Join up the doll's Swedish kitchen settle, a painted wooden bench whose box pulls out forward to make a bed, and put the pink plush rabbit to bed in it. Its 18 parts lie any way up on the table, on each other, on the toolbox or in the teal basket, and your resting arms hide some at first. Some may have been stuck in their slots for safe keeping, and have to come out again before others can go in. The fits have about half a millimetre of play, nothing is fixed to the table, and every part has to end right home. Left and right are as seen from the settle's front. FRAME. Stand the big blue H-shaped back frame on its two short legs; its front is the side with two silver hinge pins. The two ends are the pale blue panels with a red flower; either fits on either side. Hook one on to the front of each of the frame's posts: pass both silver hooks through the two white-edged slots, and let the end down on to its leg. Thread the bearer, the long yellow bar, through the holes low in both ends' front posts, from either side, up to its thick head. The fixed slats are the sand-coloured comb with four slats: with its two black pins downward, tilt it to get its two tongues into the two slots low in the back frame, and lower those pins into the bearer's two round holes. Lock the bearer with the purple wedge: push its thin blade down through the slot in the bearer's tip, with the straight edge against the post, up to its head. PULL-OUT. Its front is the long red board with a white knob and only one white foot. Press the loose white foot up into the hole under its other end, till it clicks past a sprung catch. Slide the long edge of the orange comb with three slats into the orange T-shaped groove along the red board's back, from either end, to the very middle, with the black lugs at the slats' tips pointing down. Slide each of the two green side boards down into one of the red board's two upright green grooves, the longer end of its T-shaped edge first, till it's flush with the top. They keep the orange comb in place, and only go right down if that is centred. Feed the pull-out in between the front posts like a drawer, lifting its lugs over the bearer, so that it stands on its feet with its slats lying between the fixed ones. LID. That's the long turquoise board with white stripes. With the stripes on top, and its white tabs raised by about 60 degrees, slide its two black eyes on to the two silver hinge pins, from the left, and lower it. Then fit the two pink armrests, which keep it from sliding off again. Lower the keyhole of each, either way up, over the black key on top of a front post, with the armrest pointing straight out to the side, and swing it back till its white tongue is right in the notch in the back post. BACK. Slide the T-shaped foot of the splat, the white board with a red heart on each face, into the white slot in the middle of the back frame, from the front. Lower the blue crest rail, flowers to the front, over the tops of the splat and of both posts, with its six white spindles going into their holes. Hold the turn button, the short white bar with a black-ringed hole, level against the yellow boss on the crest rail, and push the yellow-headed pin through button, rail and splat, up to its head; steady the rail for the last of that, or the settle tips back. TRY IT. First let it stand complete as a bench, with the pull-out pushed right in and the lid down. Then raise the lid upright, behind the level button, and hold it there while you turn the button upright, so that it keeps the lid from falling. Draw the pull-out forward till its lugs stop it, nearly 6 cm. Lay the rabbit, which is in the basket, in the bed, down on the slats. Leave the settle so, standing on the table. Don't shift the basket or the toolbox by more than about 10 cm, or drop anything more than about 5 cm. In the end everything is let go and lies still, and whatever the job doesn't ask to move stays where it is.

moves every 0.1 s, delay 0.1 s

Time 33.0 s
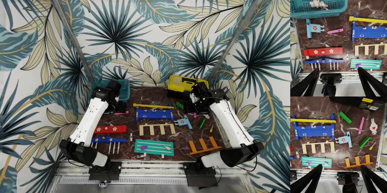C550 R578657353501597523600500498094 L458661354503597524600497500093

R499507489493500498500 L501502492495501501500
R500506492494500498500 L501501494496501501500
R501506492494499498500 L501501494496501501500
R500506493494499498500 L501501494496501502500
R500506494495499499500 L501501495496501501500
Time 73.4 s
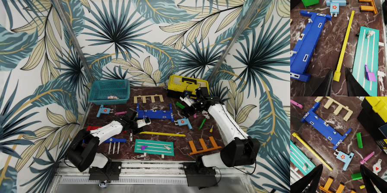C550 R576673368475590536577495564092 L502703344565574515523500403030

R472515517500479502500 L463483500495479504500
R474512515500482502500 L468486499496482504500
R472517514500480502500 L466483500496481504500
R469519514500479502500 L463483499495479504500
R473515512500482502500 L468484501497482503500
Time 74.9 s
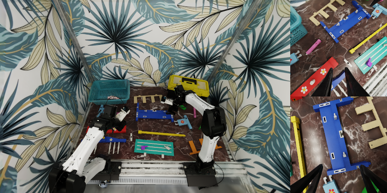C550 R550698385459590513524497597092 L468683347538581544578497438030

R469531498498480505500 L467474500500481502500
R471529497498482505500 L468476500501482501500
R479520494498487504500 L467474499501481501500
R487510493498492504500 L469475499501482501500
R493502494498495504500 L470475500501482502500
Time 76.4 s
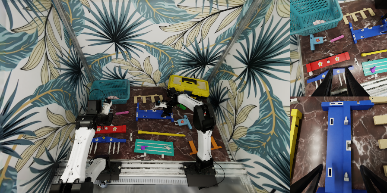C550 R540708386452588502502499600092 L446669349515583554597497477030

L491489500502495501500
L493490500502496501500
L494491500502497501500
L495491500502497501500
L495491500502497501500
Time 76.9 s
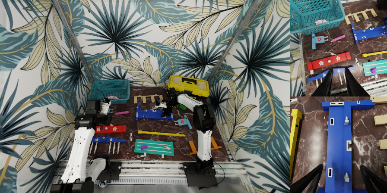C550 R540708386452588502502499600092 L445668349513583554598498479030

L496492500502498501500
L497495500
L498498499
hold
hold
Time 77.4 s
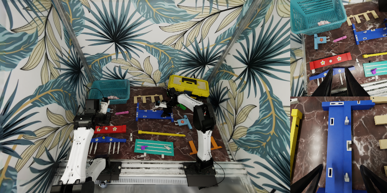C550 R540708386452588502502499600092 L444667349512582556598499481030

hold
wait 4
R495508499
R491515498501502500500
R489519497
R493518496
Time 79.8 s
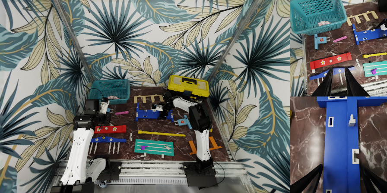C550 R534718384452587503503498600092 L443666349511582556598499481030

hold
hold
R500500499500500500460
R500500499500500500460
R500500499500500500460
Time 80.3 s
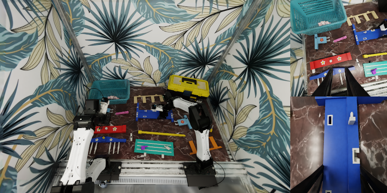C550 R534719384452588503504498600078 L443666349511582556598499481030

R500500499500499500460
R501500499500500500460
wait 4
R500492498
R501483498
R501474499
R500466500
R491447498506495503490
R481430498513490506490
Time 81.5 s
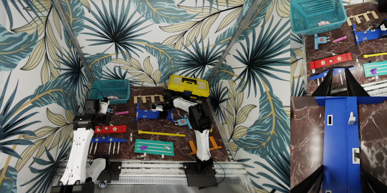C550 R534718384453588502504500600078 L443666349511582556598499481030

R471421500520486510490
R472428506520488511490
R470428510522487514490
R469434512524486515490
R464434511526484517490
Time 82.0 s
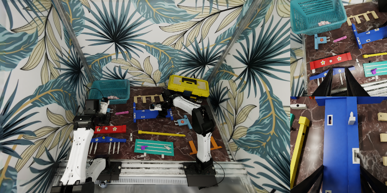C550 R529706380451587504492491599078 L443666349511582556598499481030

R458433509529482520490
R456434507530480521490
R457439505530480521490
R458442506530480520490
R458443506530481521490
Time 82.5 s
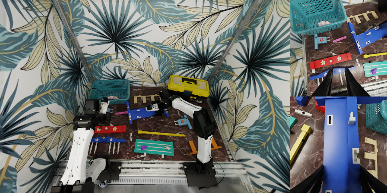C550 R518698380441580512476468592078 L443666349512582556598499481030

R458441506531480521490
R457441506532480522490
R457442506533480522490
R458447505533481523490
R460452505531482522490
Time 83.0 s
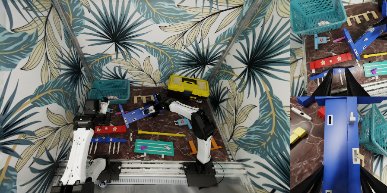C550 R507697379429569516464445576078 L443666349512582556598499481030

R466454506527485520490
R470458508524487518490
R474464508521489516490
R478472506518490514490
R480476504516491513490
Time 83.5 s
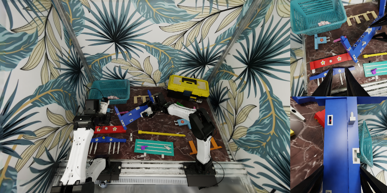C550 R500694379420557520463428558078 L443666349512582556598499481030

R481476504515492512490
R481474504515492512490
R480472505515492513490
R481472505514492512490
R484471504512493511490
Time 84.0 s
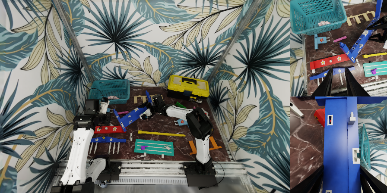C550 R497698379418553520462423551078 L443666349512582556598499481030

R486470504511494511490
R488468504510495510490
R488468504509495510490
R489469504509495510490
R489469504509495510490
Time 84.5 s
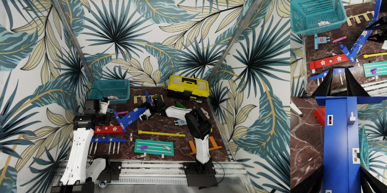C550 R496698379416551519463421548078 L443666349512582556598499481030

R490471504508496509490
R492475504507497507490
R495480504505499505490
R496483504504500503490
R498486504503500502490
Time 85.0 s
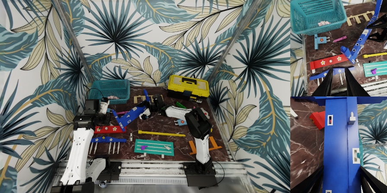C550 R494694379412545518466416543078 L443666349512582556598499481030

R499489503
R500493501
R501496500
R501496500
R501496500
R501497500
R501497500
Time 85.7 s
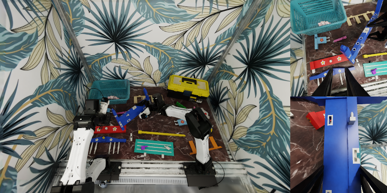C550 R493692380412543519468415541078 L443666349512582556598499481030

hold
hold
R501502500
R501502500
hold
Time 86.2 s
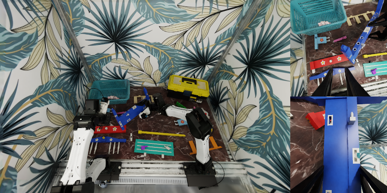C550 R493691380411542519468415541078 L443666349512582556598499481030

hold
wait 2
L507480506497504498506
L513460512495508497506
L521444519493512495500
L527447518489516493500
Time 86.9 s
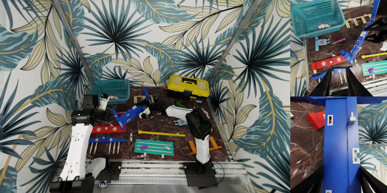C550 R493691380412543519467415541078 L445658353514582556598498478036

L532468513484519491500
L535482510482520490500
L537501509481521489500
L539508511481521488500
L538515513484520487500
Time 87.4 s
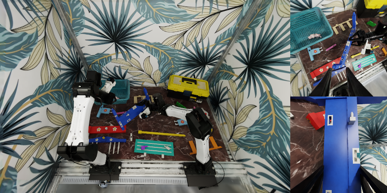C550 R493691380412543519467415541078 L455645366533586540590485459036

L537516516487519487500
L532515512490516488500
L530520508490514488500
L529526504489513489500
L527527501489512490500
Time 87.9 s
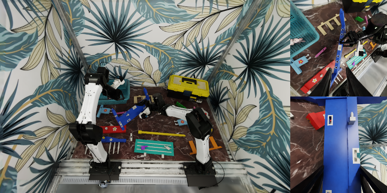C550 R493691380412543519467415541078 L465652374549584520578467446036

L524535503490511491500
L522539505491509491500
L520539506493508491500
L517528505495506493500
L515523505497505494500
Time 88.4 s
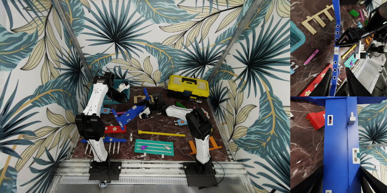C550 R493691380412543519467415541078 L472665376558581506569455443036

L514520503498505495500
L513521501497505495500
L512521501496504495500
L510518500496503496500
L510516499496503496500
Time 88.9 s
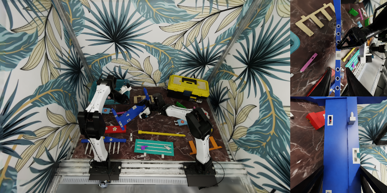C550 R493691380412543519467415541078 L474672378561579504565453441036

L510514498495503497500
L510514498495503497500
L510515497495503497500
L509514496495503497500
L508511495495503497500
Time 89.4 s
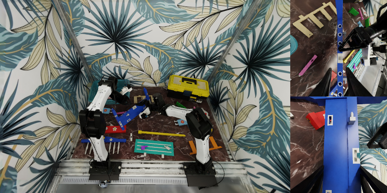C550 R493691380412543519467415541078 L475676379562578503564452440036

L508508495495502497500
L507507494495502497500
L507506494495502498500
L507506494495502498500
L507506494495502498500
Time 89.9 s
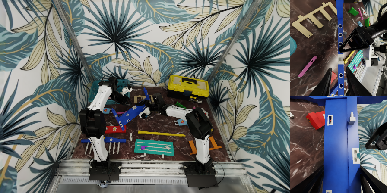C550 R493691380412543519467415541078 L476677380563578503563451440036

L505505494495502498500
L503503495496501499500
L501501496
L501499497
L501499499
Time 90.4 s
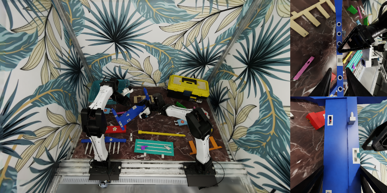C550 R493691380412543519467415541078 L477678379564577499561448440036

L500499499
hold
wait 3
L506506501500499499500
L511512501500498498500
L515516501500498498500
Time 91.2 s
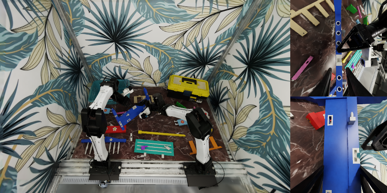C550 R493691380412543519467415541078 L478680378564577498561447441036

L511509503502498498500
L510503506504498498500
L508501507504498498500
L508502505504498499500
L508501504503498499500
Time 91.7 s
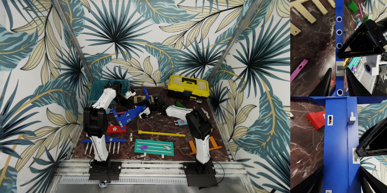C550 R493691380412543519467415541078 L482685377565576497561445443036

L507502503503498499500
L505498504503499499500
L505499503503499500500
L506499503503499500500
L505499503503499500500
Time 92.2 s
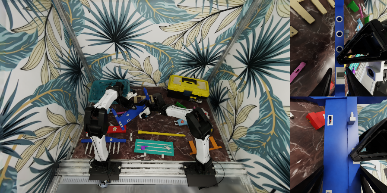C550 R493691380412543519467415541078 L484688378566575497561445443036

L502498503503499500500
L500497503503498500500
L499497503503498500500
L499496502
L499495502
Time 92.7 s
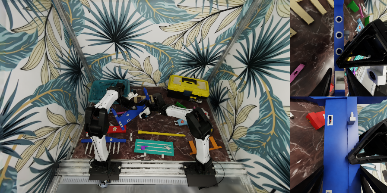C550 R493691380412543519467415541078 L485689378566575497561445443036

L499494502
L499495501
L499496501
hold
hold
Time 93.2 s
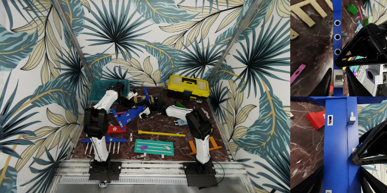C550 R493691380412543519467415541078 L486687378566575500561446442036

hold
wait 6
L499501500499500500464
L500501500499500500464
L501500499499501499484
L501500499499501500483
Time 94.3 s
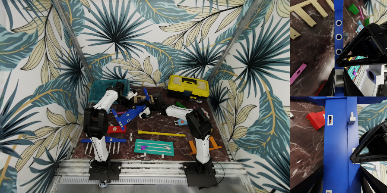C550 R493691380412543519467415541078 L485687378566575501562447442018

L501500500499501499483
hold
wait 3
R500502500
R500502500 L501502500
R500502500
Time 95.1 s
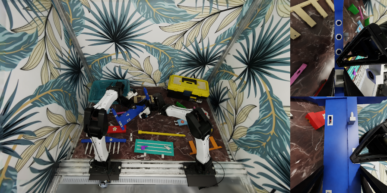C550 R493690380411542519468414540078 L485687379566575500561447442018

R500502499
hold
R500501500499500500516
R500501500500500500516
R500501500500500500514
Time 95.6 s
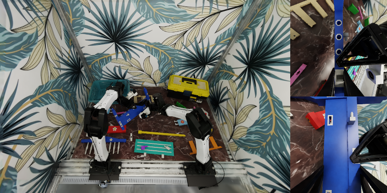C550 R493690380411542519468414540085 L485687378566575499561446442018

R501505498
R501504498 L501498500
R501504498
R501504498
R501504498
R501504498
R501504498
R501504498
R501504498
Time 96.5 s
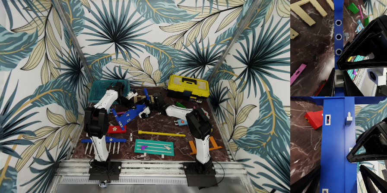C550 R493690380411542520468414540092 L485688378566575499561446442018

R501504498
R500503499 L500498500
R500502499 L500497500
R500502499 L500497500
R500502499 L500497500
R500502499 L500497500
R500502499 L500497500
L500497501
R500502499 L500497501
L500497500
L500497500
L500497501
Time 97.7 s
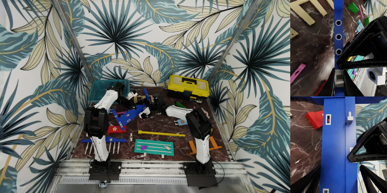C550 R493690380411542519468414540092 L485688378566575499561446442018

hold
hold
hold
R508498500
R515495500499501499500
R520492499
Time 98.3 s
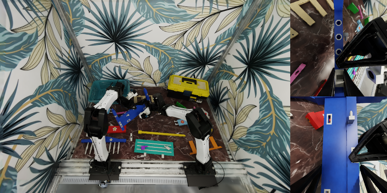C550 R494691379412543519468415541092 L485688378566575499561446442018

R522488498
R524487500
R524490499
R527492495496504499500 L511495504505506502490
R531493491491510499500 L521490506510512504490
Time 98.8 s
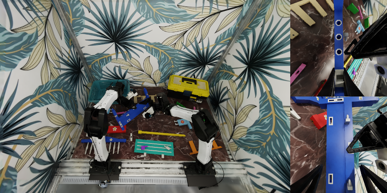C550 R501687378412543521468415542092 L485687378566575499561446442018

R534492490487515499500 L529492509513518506490
R535491493485519498500 L530501510514520508490
R536493496484521498500 L526515510512520510490
R538497497482522498500 L523524510511520512490
R539500496482523498500 L523526511512520512490
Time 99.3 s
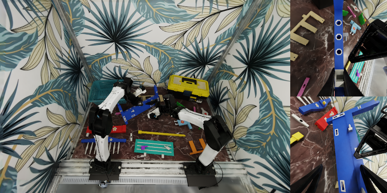C550 R512682372417547529477422558092 L499680381564577499546461421018

R539500496482524498500 L524524513514521511490
R539500495482524499500 L524524513515521510490
R539499495482524499500 L524525514515521510490
R540500495482524500500 L524530515515521510490
R540501495482524500500 L525533515515521510490
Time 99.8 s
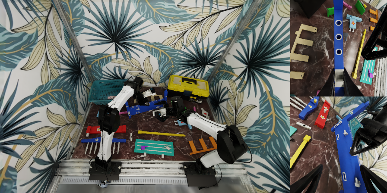C550 R525678367426553540495435576092 L511683384557582497525479405018

R540502493482525500500 L525540515516521510490
R540502493482525500500 L525544516516521510490
R540502492482525500500 L516536515513515508490
R540502492483525500500 L507525515509509506490
R540503491483525501500 L498515513507504504490
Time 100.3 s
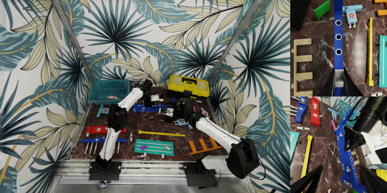C550 R538674363437559550520450584092 L522693386551586496501494400018

R541504490483525501500 L497511512505501503490
R541504491483525501500 L496512510504500503490
R541503490483525501500 L496513510503500503490
R540503489484525502500 L496512508502500503490
R540500489485525502500 L497512505
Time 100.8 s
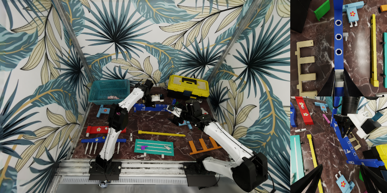C550 R552672359450566556546466582092 L523694387550587499498499400018

R539497490486526502500 L497509504
R539496490487526502500 L498504502
R539493491488526503500
R540490492489526503500
R539488491490526504500
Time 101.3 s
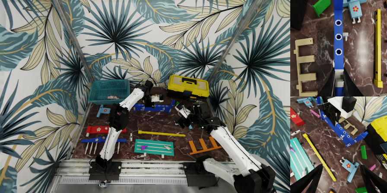C550 R565671353465574558570480569092 L522697389548588499498500400018

R538489490490525503500
R538490489490525503500
R538489489491525503500
R536490490492524503500
R532491490493521503500
